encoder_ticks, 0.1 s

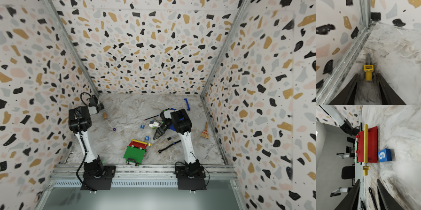R joints 22 137 87 -91 -61 -68, 220 -56 48, -67 67 -30, 36 -6 -93, 36. L joints 17 132 84 8 -6 -4, 560 495 15, 70 32 -64, 41 -91 0, 42. Camera -133 -52 872, 64 -3 -76, 0 -100 4
2300,3610,3039,1008,1348,1276,36,2236,3553,3005,2141,1985,2002,42

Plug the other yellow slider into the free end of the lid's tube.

2300,3608,3038,984,1349,1277,36,2236,3538,2995,2142,1987,2002,42
